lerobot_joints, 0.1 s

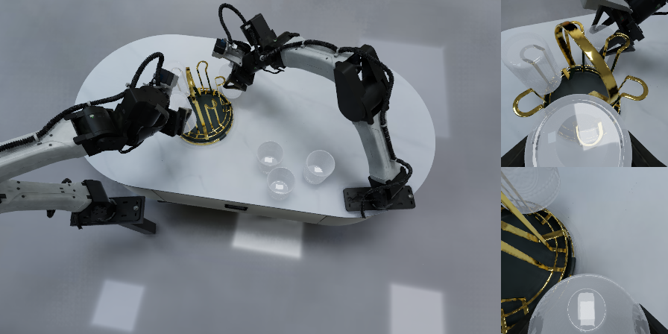R joints 40 131 105 -25 -25 -28, 402 26 84, 17 68 -71, 97 -24 0, 77. L joints -61 65 52 -32 -27 -23, 219 158 199, 70 -33 -64, -44 -90 -2, 70. Camera -196 -29 854, 35 0 -94, -4 -100 -2
{"right_j1.pos": 39.8, "right_j2.pos": 131.2, "right_j3.pos": 104.8, "right_j4.pos": -24.8, "right_j5.pos": -24.7, "right_j6.pos": -27.8, "right_grip.pos": 82, "left_j1.pos": -61.3, "left_j2.pos": 65.2, "left_j3.pos": 51.5, "left_j4.pos": -31.9, "left_j5.pos": -26.8, "left_j6.pos": -23.3, "left_grip.pos": 75}

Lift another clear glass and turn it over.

{"right_j1.pos": 39.8, "right_j2.pos": 128.6, "right_j3.pos": 103.1, "right_j4.pos": -24.3, "right_j5.pos": -24.1, "right_j6.pos": -29.5, "right_grip.pos": 74, "left_j1.pos": -61.7, "left_j2.pos": 65.8, "left_j3.pos": 43.2, "left_j4.pos": -21.2, "left_j5.pos": -26.0, "left_j6.pos": -22.5, "left_grip.pos": 67}
